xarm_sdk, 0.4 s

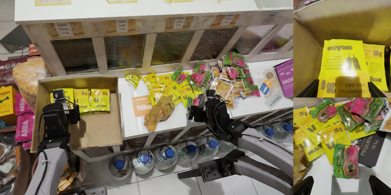R 275 -261 80, 71 -8 -70, -18 -98 -7, 92. L 361 330 121, 82 10 -56, 3 -99 -13, 74. Camera 19 134 815, 42 -19 -89, -21 -97 11
right.set_servo_cartesian([274.9, -261.4, 79.8, -174.4, -45.6, -14.5])
right.set_gripper_position(847)
left.set_servo_cartesian([361.4, 330.2, 120.6, -167.0, -54.7, -8.9])
left.set_gripper_position(687)

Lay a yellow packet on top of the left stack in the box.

right.set_servo_cartesian([272.9, -270.1, 73.7, -176.9, -46.3, -17.3])
right.set_gripper_position(850)
left.set_servo_cartesian([374.4, 343.0, 99.2, -166.4, -58.9, -6.5])
left.set_gripper_position(646)
